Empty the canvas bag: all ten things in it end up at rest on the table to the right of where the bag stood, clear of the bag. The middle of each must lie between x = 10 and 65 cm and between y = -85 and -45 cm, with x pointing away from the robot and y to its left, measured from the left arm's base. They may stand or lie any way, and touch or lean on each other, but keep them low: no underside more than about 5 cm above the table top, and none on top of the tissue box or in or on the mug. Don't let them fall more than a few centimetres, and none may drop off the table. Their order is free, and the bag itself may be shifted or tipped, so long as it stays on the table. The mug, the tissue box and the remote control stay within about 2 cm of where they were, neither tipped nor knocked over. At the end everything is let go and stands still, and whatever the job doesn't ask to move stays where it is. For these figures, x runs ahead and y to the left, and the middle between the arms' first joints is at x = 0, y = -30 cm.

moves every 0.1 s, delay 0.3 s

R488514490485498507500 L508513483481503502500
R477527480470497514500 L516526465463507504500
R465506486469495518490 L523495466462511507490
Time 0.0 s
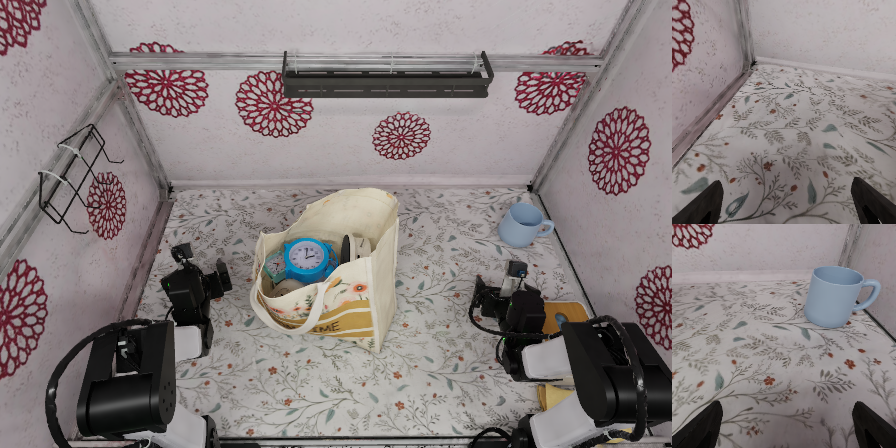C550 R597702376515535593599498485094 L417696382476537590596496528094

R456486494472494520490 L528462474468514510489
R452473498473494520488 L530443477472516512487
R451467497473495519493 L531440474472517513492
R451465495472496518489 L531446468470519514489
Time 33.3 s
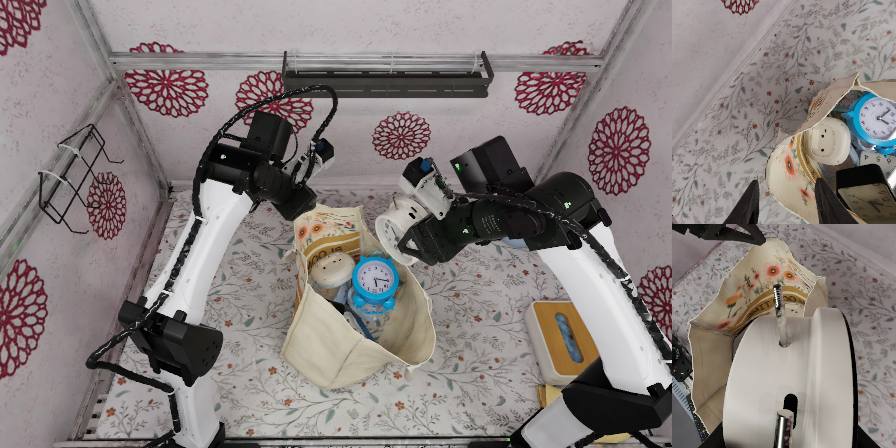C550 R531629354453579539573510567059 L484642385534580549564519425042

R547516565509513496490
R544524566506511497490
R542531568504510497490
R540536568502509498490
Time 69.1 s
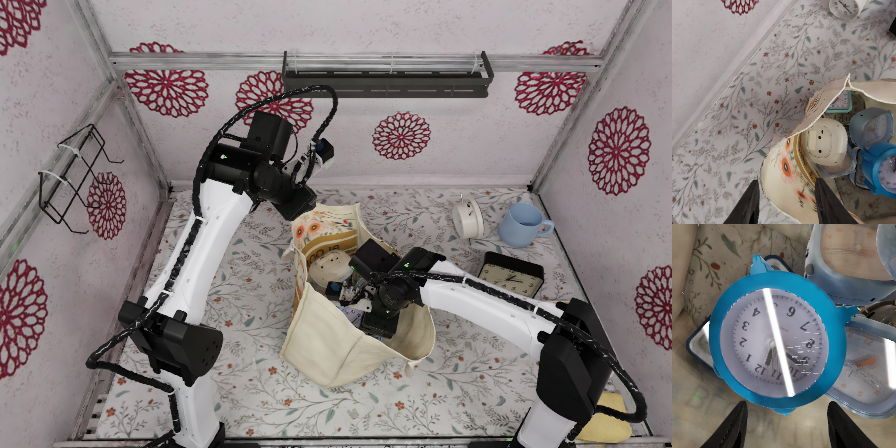C550 R516693346481597513523491597060 L484642385534580549564519425041

R493477504510482507510
R494478504509485508516
R495478503508489508511
R492478503507492509506
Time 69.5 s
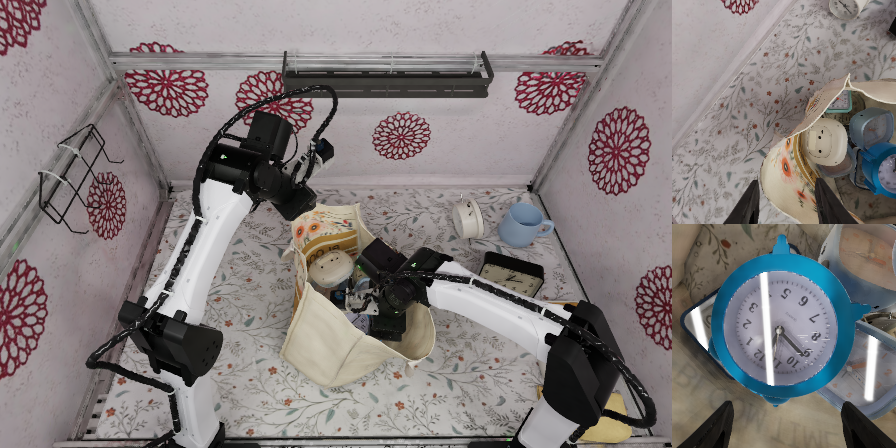C550 R518693346481597514505487599080 L484642385534580549564519425041

R489477503506495509500
R487478503505497509500
R488479503505498509500
R488478503505498510500
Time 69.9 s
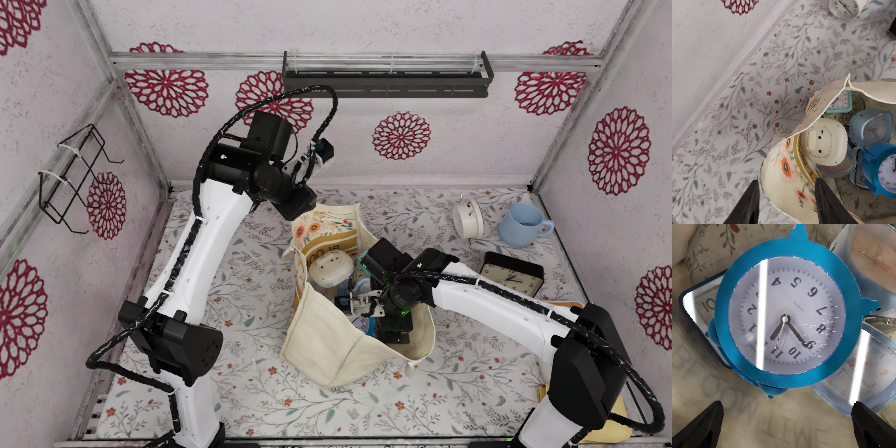C550 R520693346480597515495484599093 L484642385534580549564519425041

R488478503505499510500
R489481502504499509500
R491488501502499506500
R494495501500499503500
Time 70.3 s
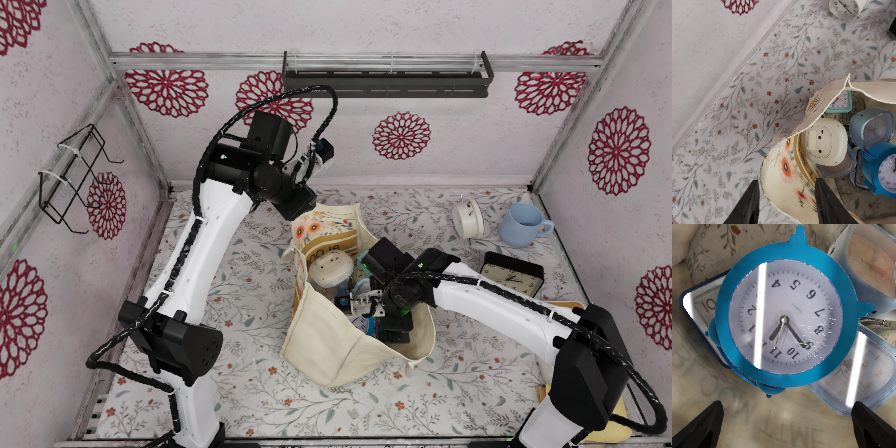C550 R520691346479596517494482598093 L484642385534580549564519425041

R496498500
R497499501
R498499501
R498499501
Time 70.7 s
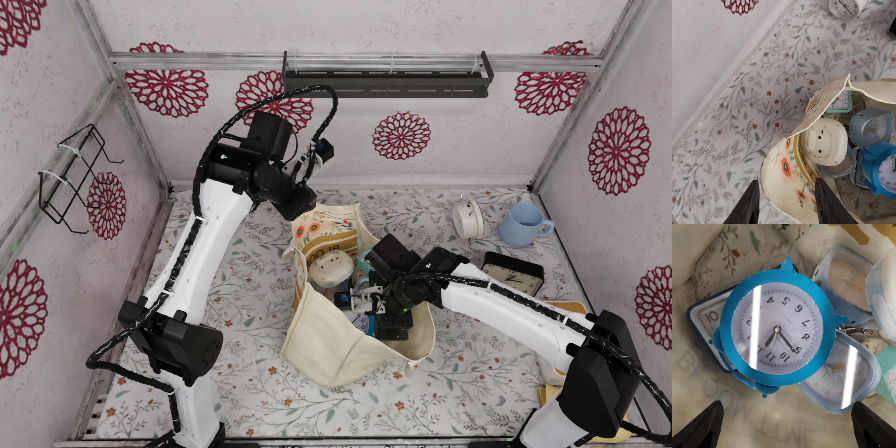C550 R518688346473594519494479598093 L484642385534580549564519425041

hold
hold
R501502500
R501503500
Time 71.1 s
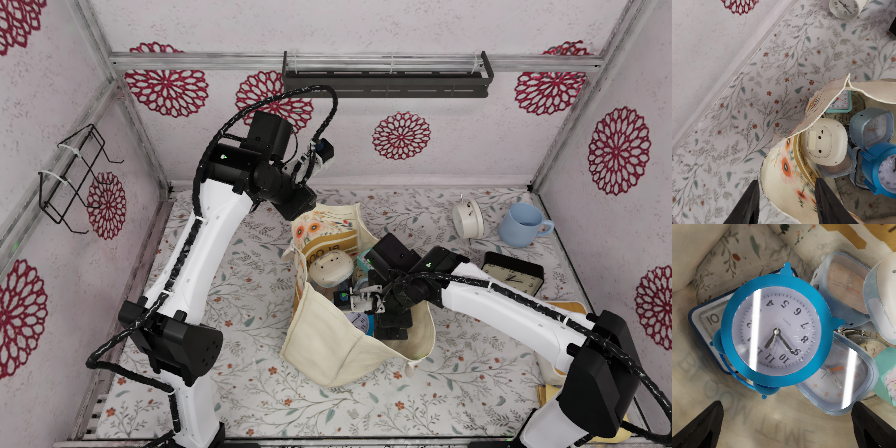C550 R517687347472594519494479598093 L484642385534580549564519425041

R501503500
R501503500
R501502499
hold
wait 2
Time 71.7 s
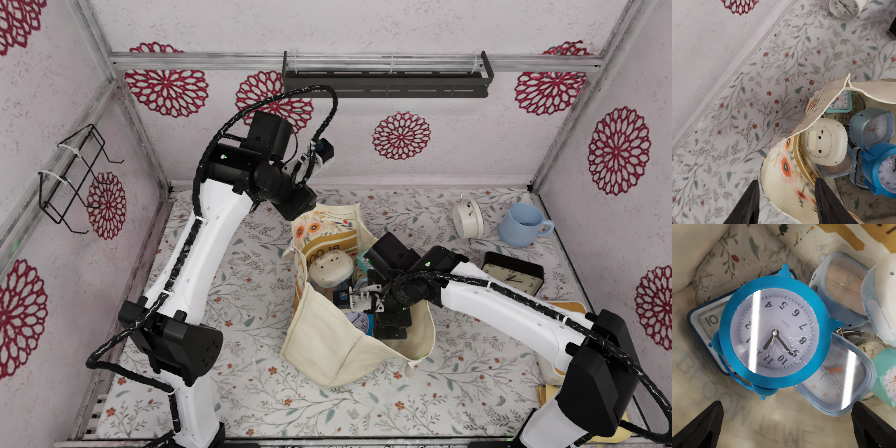C550 R517687347472594519494479598093 L484642385534580549564519425041

R497503497499498504500
R493504494499496509500
R493507496500497508500
R496507499501499506500
R492507505503500505500
R489512508504501505500
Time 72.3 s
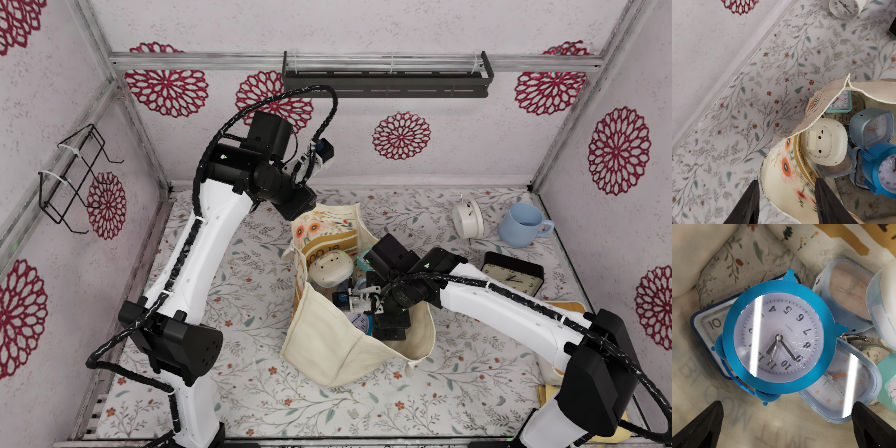C550 R516689346469594516493481598093 L484642385534580549564519425041

R490520506502501503500
R491527504
R494526502499501500500
R497521499498501499500
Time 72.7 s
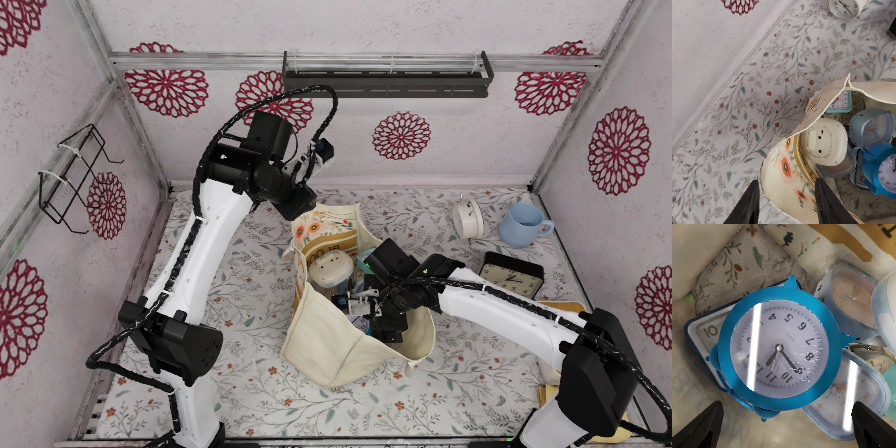C550 R514692347466592518493479597093 L484642385534580549564519425041

R498515498
R500514497
R500512497499501499481
R500511497499501499481
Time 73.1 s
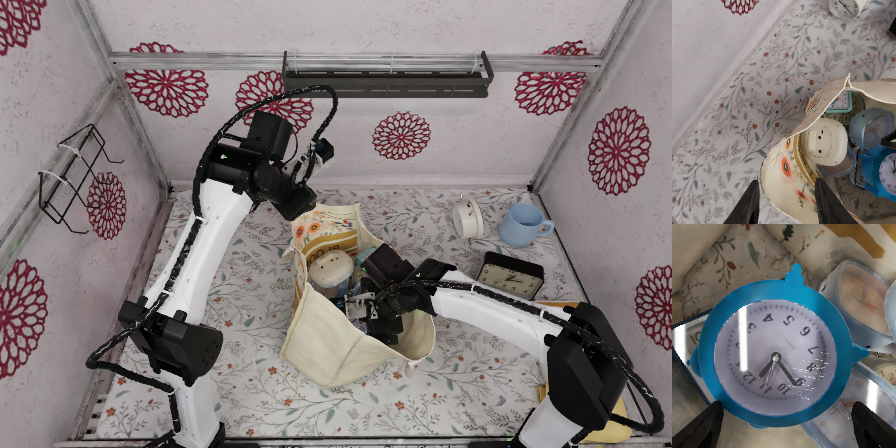C550 R513696348466592517493479598093 L484642385534580549564519425041

R501510499500501499489
R502510500
R501510500
R502509500
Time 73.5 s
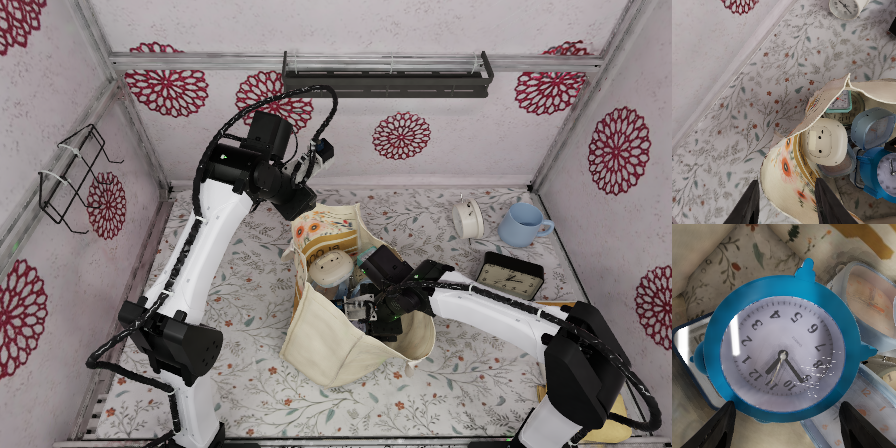C550 R513697347466593516492481598075 L484642385534580549564519425041

R502509499
R502509499
R502505502499504499500
R503501504498506499500
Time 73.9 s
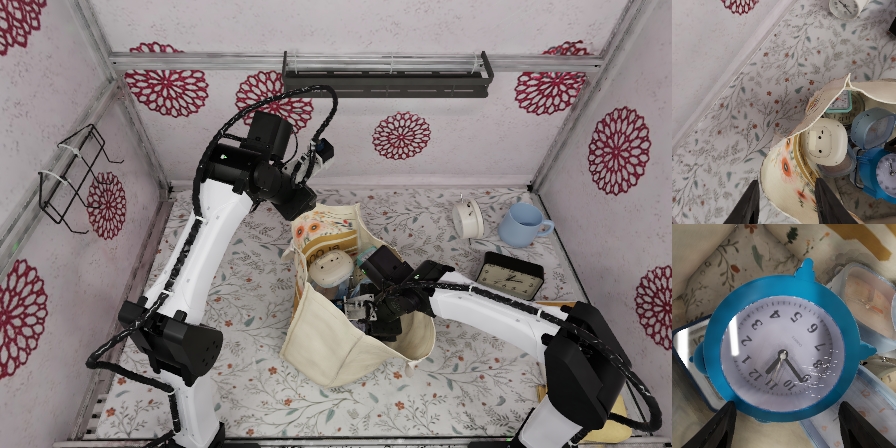C550 R512697347465592516493480598074 L484642385534580549564519425041

R502495506496510500500
R500489508495513500500
R498485507494513501500
R497482506494513503500
R499485503496509502500
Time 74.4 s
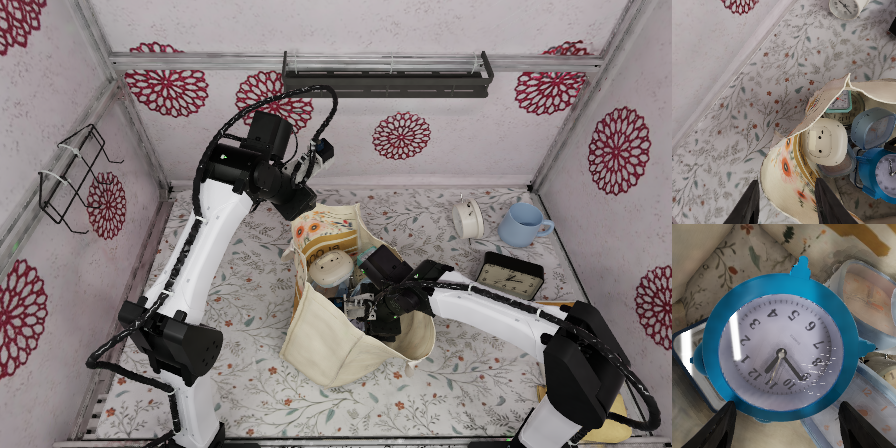C550 R512697347466593515498483598074 L484642385534580549564519425041

R502490501497506501500
R503494500497504500500
R502495500498503500500
R502494501
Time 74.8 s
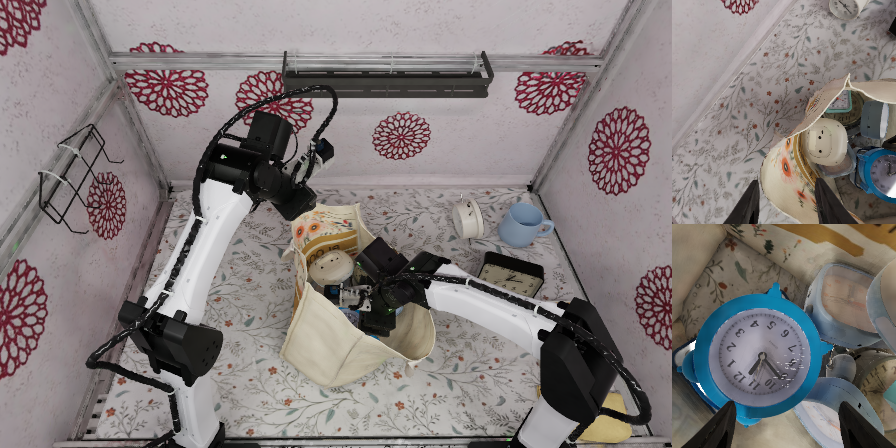C550 R511694349466593516507486599074 L484642385534580549564519425041

R501493501
R501493501
R501495501
R501497500
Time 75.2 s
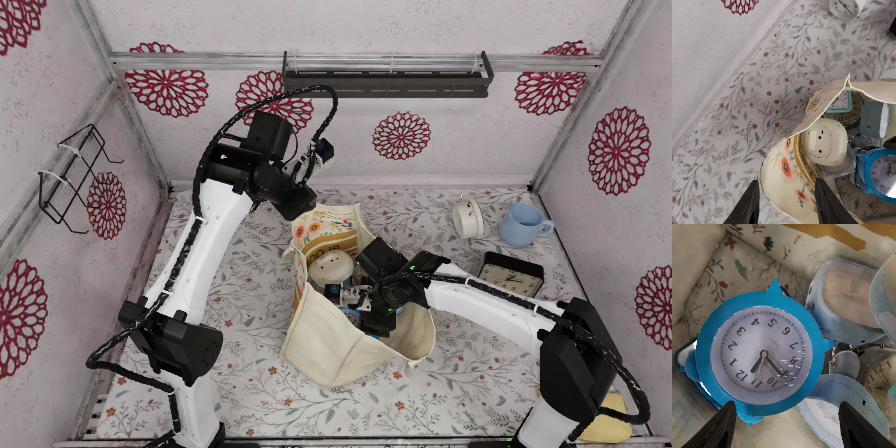C550 R511694349467593515510488599074 L484642385534580549564519425041

R500497500
R499498500
R499498500
R499498500
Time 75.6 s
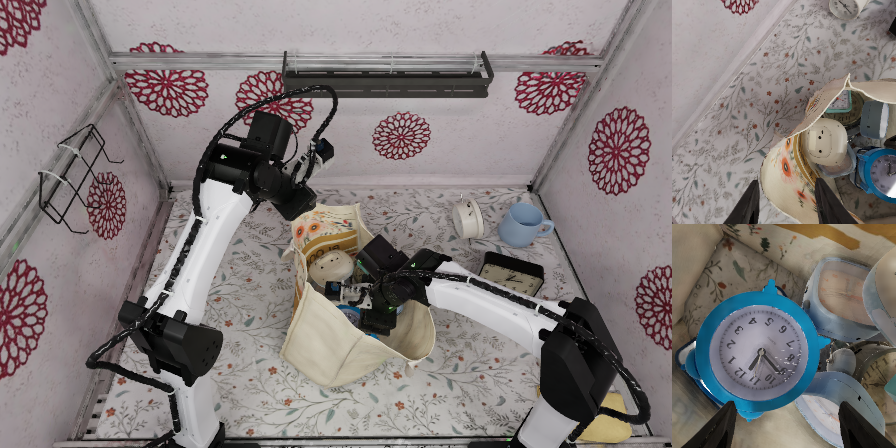C550 R512693349467593515511488599074 L484642385534580549564519425041

R499498500
R499498500
R499498500
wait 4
R500499502496517501493
R501499503492534502493
R497499504491540504490
R494500504491540505493
R493503504492537505492
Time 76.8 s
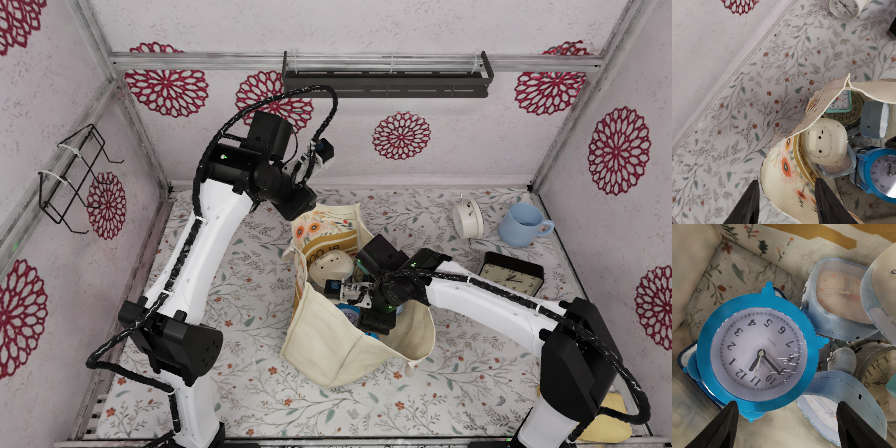C550 R512693350467593515518490598069 L484642385534580549564519425041

R491505506493535506495
R490508509494531504504
R489510511496528503506
R487510511497522501513
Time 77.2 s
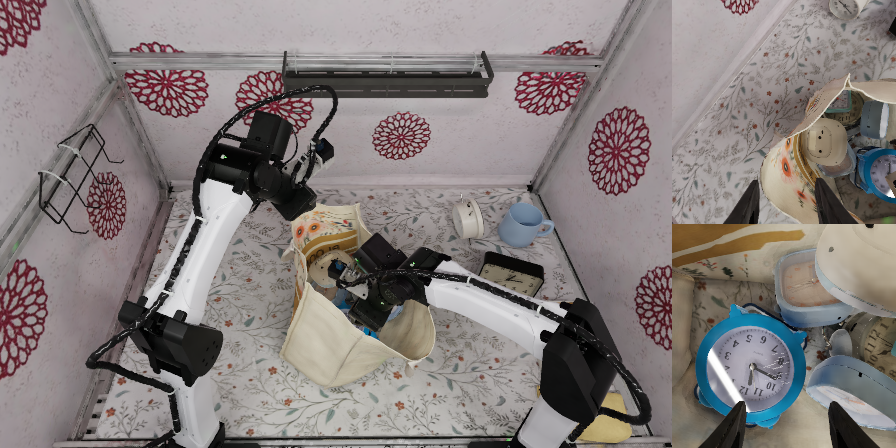C550 R511691351468593519553501585058 L484642385534580549564519425041

R486509508499519500510
R485506505501515499515
R484505502502512497511
R480505498502508497515
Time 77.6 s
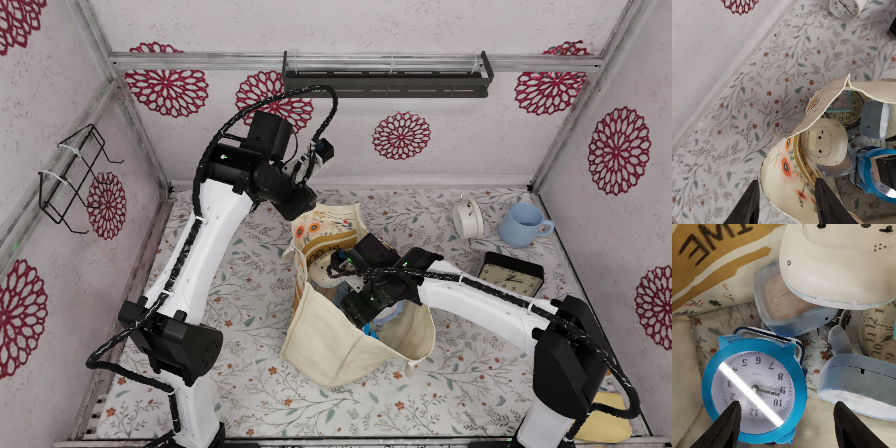C550 R508692353469592522572508568069 L484642385534580549564519425041

R478505496502505497510
R487508496502503496505
R495510498501502496500
R502511501501502495500
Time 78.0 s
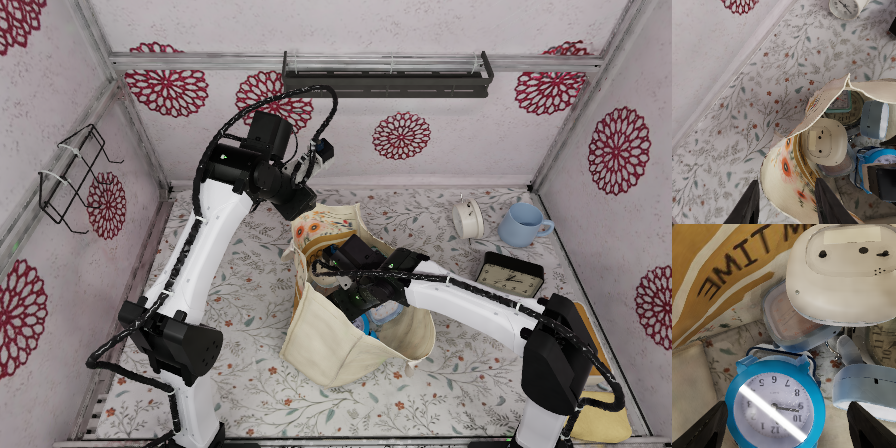C550 R502690353469591526578509561089 L484642385534580549564519425041

R502511502501502495500
R502511502501501495500
R502511502501501496500
R501510501501501496500
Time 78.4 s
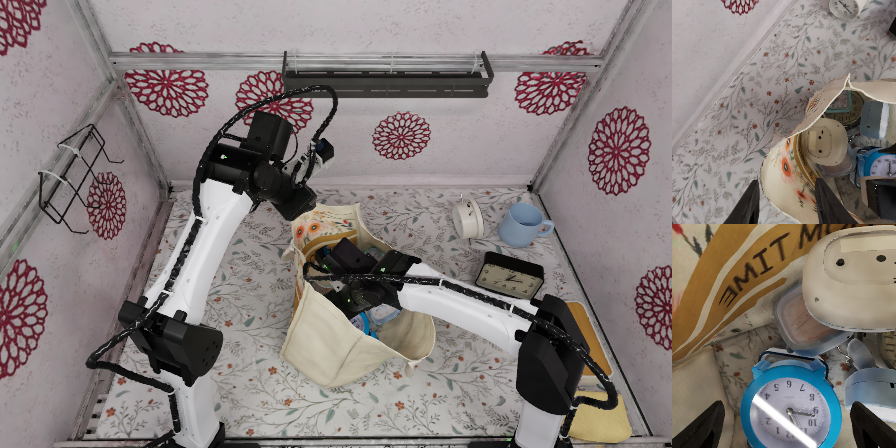C550 R499689352469591527579509561091 L484642385534580549564519425041

R501506500
R500504499
R500502499
hold
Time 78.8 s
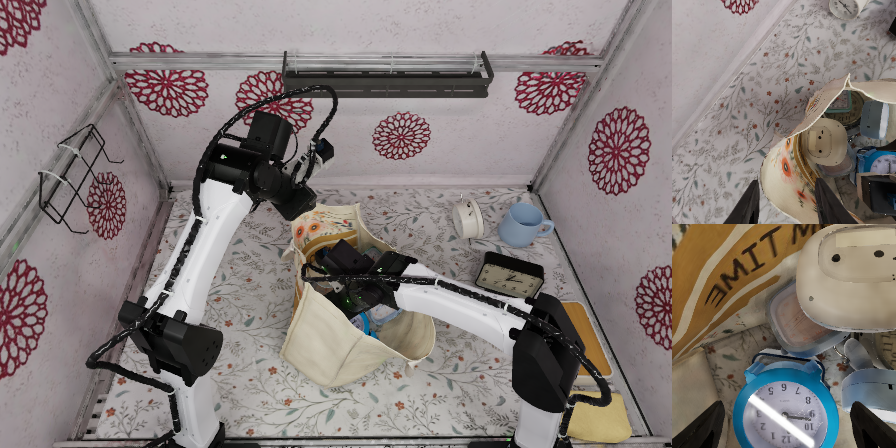C550 R499691353472592528580506560091 L484642385534580549564519425041

hold
R492509504498500504500
R483517508497500507500
R481528511497500506500
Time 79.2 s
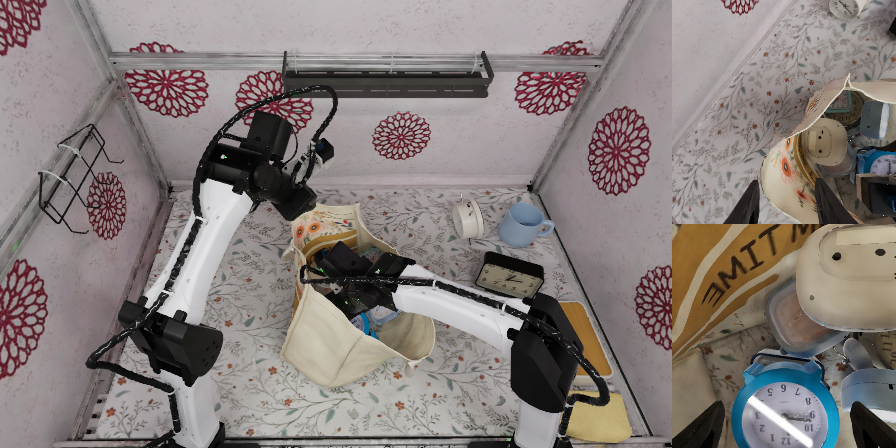C550 R499692353473592528580505560091 L484642385534580549564519425041

R484534511498500504500
R491529507498500502500
R496521504498500501500
R498511501
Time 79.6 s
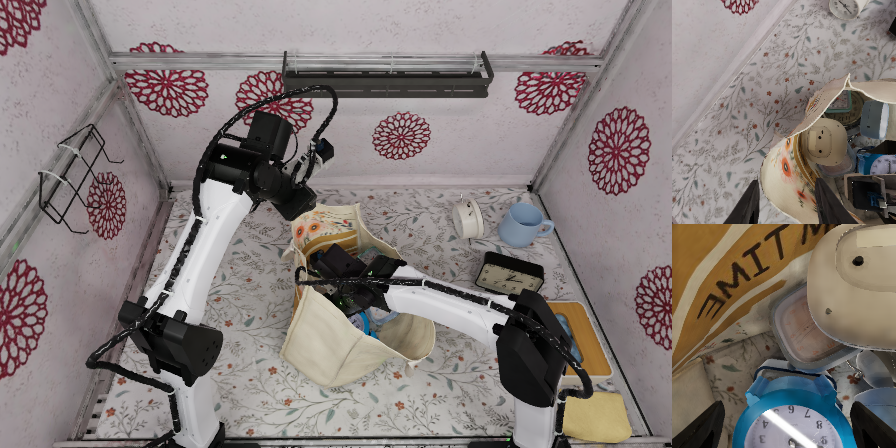C550 R495697354471592527580508560091 L484642385534580549564519425041

R501508499
R502507498497500501466
R502507498497499500466
R502507497497499500481
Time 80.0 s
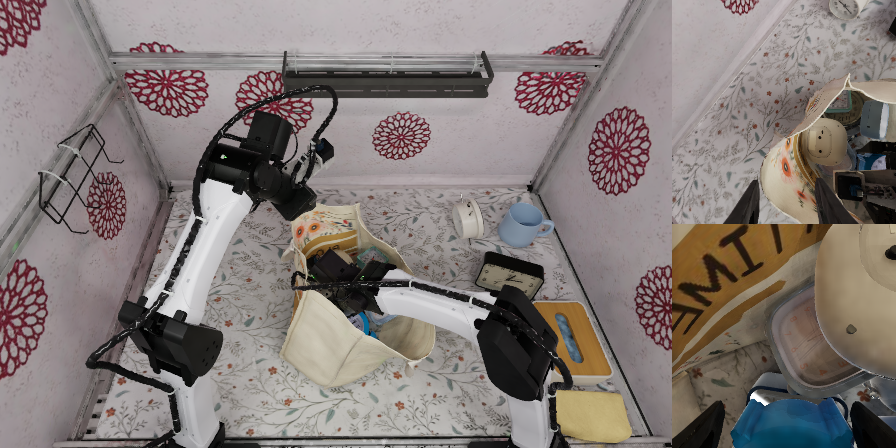C550 R494703356471592528580507559091 L484642385534580549564519425041

R502506497497499500482
R502506498497499500482
R503506498498500500482
R503506498
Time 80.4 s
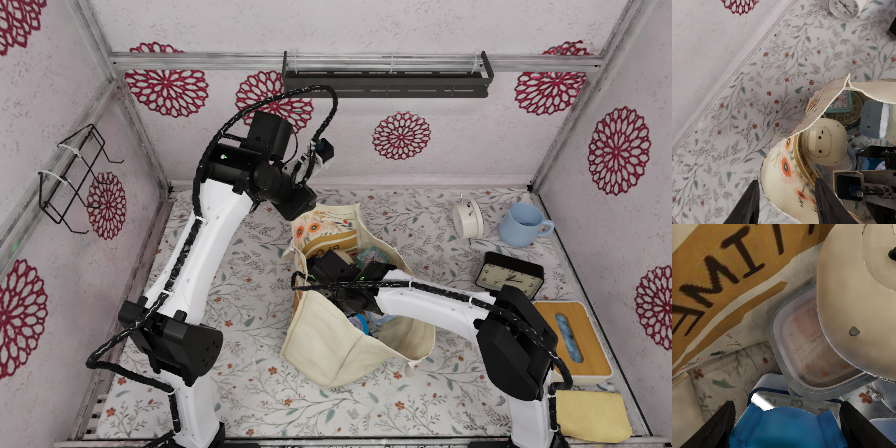C550 R494703356471592527580508559075 L484642385534580549564519425041

R503506498
R506502501499501500490
R509498504499501502490
R513493506500502504490
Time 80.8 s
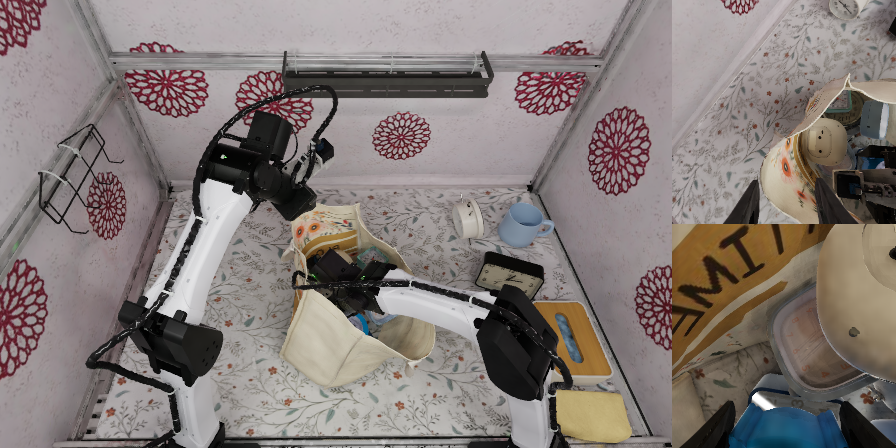C550 R494703356470592527580509559075 L484642385534580549564519425041

R517488508501502505490
R518485509502502505490
R517482509504501504490
R510482506504500503490
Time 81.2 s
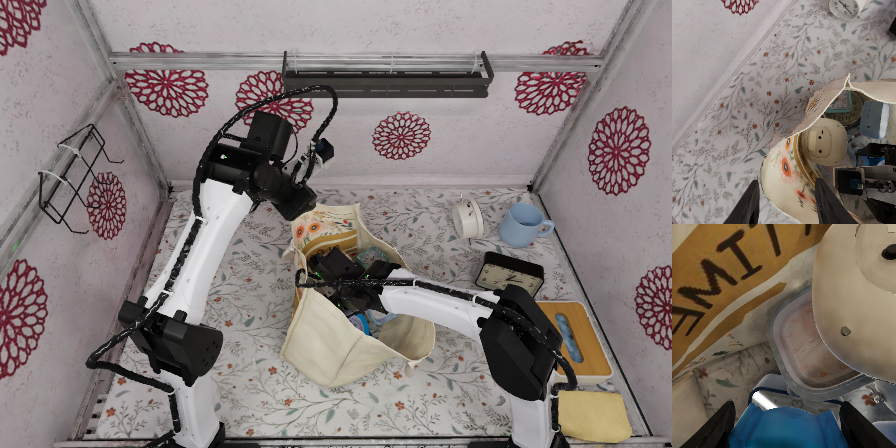C550 R494703356467591526580513559075 L484642385534580549564519425041

R505482503504499503490
R501482503504499503490
R501482503504500503490
R501482503504500503490
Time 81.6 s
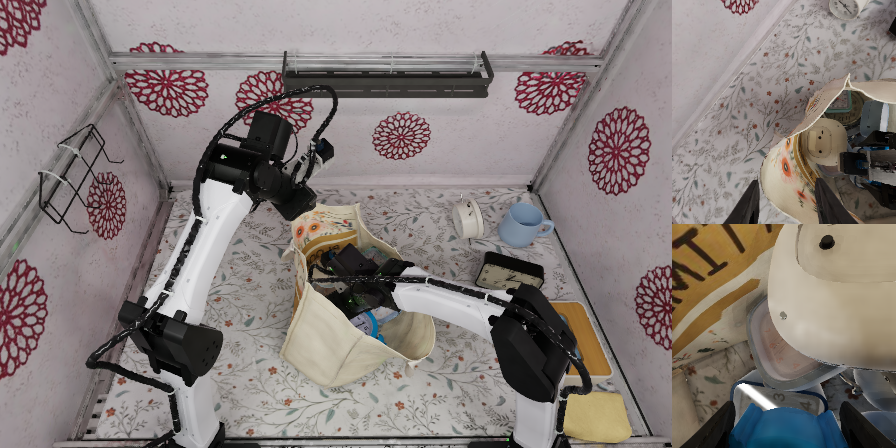C550 R499703358466590526581514557075 L484642385534580549564519425041

R501482503504500503490
R500482503504500503490
R498484504504500503490
R498488503503500502490
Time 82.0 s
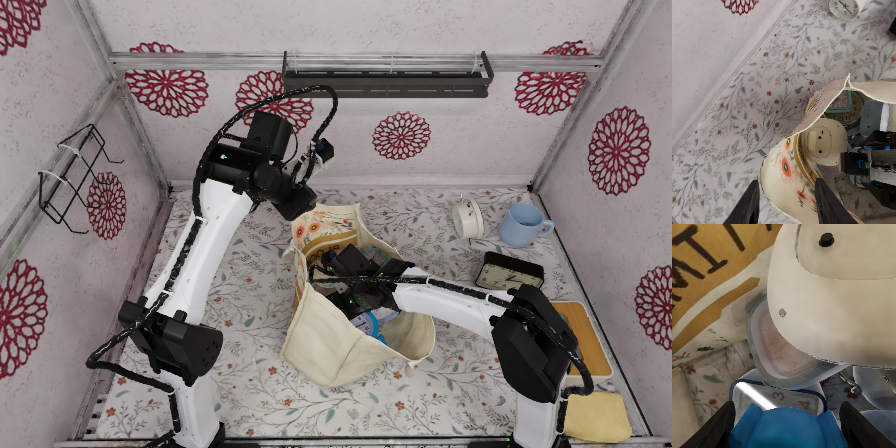C550 R500703358465590526581514557075 L484642385534580549564519425041

R498494502
R498497502
R498498502
R498498502
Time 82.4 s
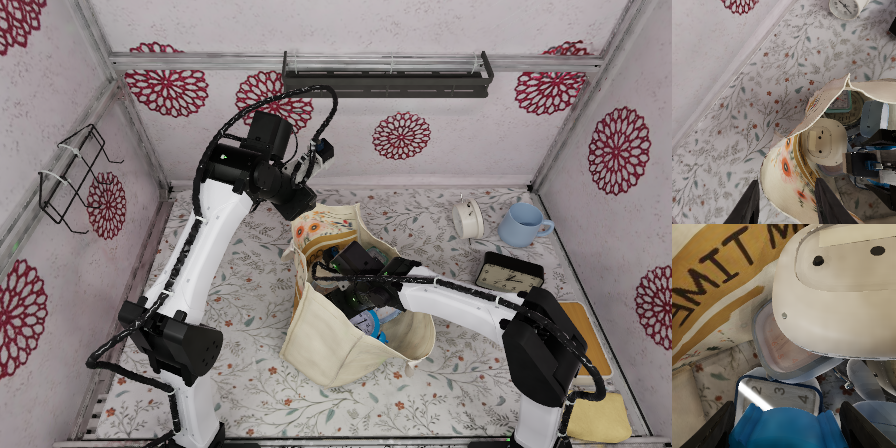C550 R500699358463589528580515558075 L484642385534580549564519425041

R498498502
R498498502
R498498502
R498498502
R498498502
R498499501
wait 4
